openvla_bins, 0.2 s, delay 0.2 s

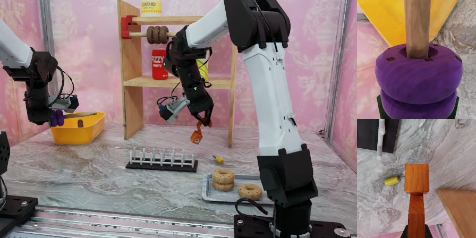R 78 5 895, 31 79 54, -21 -49 84, 13. L -443 1 968, -32 55 78, 34 83 -45, 20. Camera 358, 0 -97 -25

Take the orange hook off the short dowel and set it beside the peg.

143 140 121 121 130 108 0 122 119 123 98 107 156 21
